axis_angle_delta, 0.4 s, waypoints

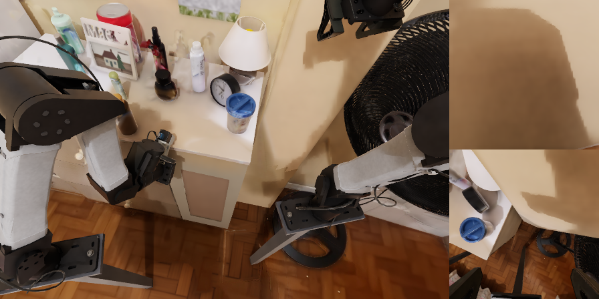R 275 -350 659, 44 1 -90, 2 -100 0, 92. L 258 61 272, 62 -39 -68, -53 -85 0, 0. Camera -122 -2 899, 53 -17 -83, -20 -98 7

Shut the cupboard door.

right position: 0.0 0.0 0.0; rotation: -0.10 -0.97 0.22 0.1
left position: -0.8 0.3 1.0; rotation: -0.34 -0.91 0.25 3.8
